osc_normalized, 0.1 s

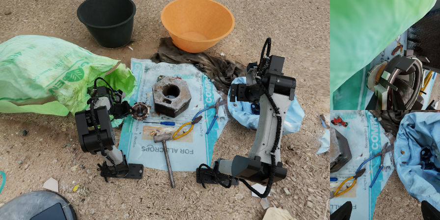R 272 -276 301, 47 -1 -88, -1 -100 1, 94. L 300 218 56, 34 -57 -74, 12 -76 64, 18. Camera -159 35 894, 50 1 -87, 6 -100 2

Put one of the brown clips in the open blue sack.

[0.000, 0.000, 0.000, 0.000, 0.000, 0.000, -0.11, -0.005, -0.012, 0.038, -0.039, -0.011, -0.001, 0.78]
